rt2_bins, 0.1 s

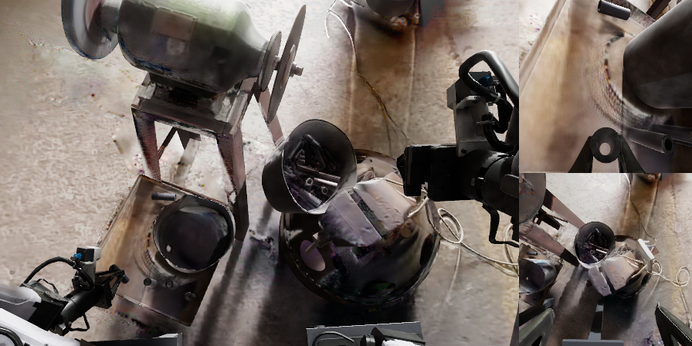R 274 -276 600, 51 1 -86, 1 -100 -1, 92. L 198 321 71, 55 -46 -70, -22 -89 41, 20. Camera 96 -9 1099, 33 -4 -94, -6 -100 2

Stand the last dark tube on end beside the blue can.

0 128 128 128 128 128 128 0 122 128 126 141 110 124 255
